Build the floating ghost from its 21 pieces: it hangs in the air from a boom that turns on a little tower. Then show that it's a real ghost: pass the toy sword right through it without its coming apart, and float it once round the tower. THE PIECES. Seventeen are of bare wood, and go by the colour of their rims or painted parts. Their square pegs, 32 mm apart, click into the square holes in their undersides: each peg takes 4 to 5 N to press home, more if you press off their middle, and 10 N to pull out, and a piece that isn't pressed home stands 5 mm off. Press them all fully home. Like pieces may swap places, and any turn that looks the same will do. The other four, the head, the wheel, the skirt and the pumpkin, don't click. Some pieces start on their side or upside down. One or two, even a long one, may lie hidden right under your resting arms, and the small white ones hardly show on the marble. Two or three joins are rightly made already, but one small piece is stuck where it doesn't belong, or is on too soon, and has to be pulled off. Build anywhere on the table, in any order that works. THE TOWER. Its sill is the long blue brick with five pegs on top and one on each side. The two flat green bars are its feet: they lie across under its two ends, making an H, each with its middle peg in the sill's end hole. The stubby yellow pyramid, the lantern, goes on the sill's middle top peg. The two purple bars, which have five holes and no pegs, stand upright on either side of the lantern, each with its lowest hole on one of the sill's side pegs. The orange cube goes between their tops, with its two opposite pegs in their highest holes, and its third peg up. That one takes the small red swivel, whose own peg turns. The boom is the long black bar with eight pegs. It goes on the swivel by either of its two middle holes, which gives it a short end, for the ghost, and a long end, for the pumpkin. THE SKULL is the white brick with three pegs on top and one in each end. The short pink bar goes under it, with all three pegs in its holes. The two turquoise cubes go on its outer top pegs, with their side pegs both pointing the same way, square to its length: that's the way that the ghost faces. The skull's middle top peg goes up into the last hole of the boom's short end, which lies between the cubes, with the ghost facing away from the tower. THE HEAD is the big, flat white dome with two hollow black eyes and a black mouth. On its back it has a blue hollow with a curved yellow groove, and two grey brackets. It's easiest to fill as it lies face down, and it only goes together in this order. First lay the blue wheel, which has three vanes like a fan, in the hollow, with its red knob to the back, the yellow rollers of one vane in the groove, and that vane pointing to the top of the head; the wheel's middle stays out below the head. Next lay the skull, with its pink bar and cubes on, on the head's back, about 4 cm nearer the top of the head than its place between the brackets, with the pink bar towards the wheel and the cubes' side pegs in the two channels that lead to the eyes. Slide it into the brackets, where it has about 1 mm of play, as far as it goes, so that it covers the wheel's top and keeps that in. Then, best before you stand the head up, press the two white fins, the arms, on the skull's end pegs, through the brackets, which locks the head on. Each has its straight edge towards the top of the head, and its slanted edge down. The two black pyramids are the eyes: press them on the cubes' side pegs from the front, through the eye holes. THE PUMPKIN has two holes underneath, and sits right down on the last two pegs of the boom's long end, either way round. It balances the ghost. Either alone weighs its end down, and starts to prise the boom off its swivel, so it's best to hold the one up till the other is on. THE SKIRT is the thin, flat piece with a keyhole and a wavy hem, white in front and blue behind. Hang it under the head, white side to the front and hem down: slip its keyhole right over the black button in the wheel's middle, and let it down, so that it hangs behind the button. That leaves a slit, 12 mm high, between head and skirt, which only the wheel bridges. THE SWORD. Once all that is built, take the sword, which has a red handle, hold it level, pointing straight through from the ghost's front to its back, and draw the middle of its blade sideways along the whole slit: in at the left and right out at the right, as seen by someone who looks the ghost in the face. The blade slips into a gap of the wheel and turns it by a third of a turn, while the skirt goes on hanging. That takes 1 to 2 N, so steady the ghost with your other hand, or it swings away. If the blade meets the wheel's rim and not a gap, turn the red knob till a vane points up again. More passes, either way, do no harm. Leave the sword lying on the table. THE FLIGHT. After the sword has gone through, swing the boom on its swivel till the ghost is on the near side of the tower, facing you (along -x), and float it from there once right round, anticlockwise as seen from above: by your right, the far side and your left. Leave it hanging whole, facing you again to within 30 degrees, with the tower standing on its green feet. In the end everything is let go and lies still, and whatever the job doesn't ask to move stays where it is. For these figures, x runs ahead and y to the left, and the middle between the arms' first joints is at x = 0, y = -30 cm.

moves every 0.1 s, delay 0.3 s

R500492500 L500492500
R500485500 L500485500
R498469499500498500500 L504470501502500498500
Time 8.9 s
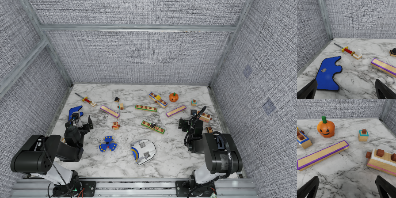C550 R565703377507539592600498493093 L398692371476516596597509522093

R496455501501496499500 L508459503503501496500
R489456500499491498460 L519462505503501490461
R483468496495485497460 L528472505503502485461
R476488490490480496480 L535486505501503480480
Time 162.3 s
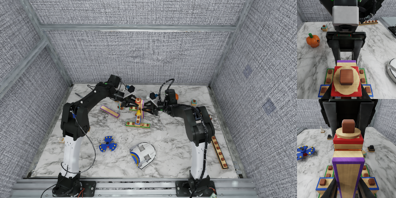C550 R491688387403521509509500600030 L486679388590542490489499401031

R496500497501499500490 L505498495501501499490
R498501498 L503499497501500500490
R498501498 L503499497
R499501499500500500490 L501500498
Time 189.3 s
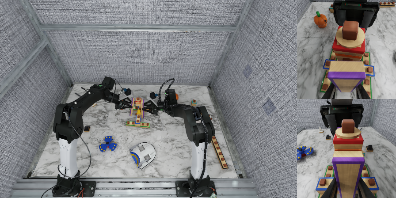C550 R491688388403521510511500599030 L475686390582558502502502400031

R493514492495499498490 L514508494496510494490
R493514492495499498490 L513508493496507494490
R493514492495499498490 L513508493496505494490
R493514492495499498490 L513508493495504494490
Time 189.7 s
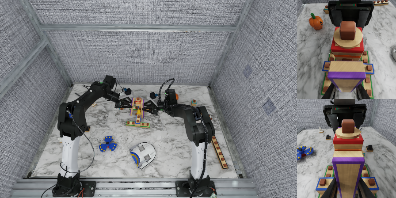C550 R491688388403521510511500599030 L475686390582558496493503400031

R493514492495499498490 L513508493495504494490
R493514492495499498490 L513508493495504495490
R493514492495499498490 L513508493495504495490
R493514492495499498490 L513508493494504495490
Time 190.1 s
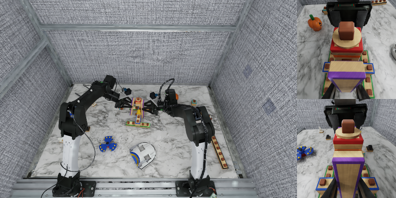C550 R491688388403521510511500599030 L475686390582557495491504400031

R493514492495499498490 L513508493494504495490
R493514492495499498490 L513508493494504495490
R496510494497499498490 L508506495496503496490
R498505497498500499490 L503504496497502497490
R498505497 L503503497497501498490
R499504498499500500490 L499502498498500499490
R500502499 L496501499499499500490
R500501500 L494500500
L494500500
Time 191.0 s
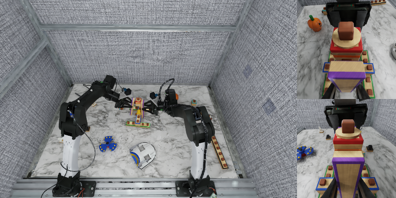C550 R491688388403521510511500599030 L475686390582557495491504401031

L495500498498494501490
L496501494497488501490
L496502493497484501490
L497501494497482502490
L497501503499486503490
L497504507499490504490
